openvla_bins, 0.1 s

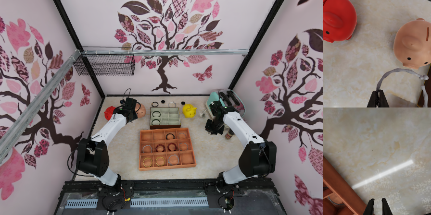R 315 162 842, -2 57 82, 90 37 -24, 12. L -226 66 893, -23 10 97, 90 -36 25, 4. Camera 883, 0 -64 -77

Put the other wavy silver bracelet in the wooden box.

128 128 128 128 128 128 31 140 138 126 121 131 136 0
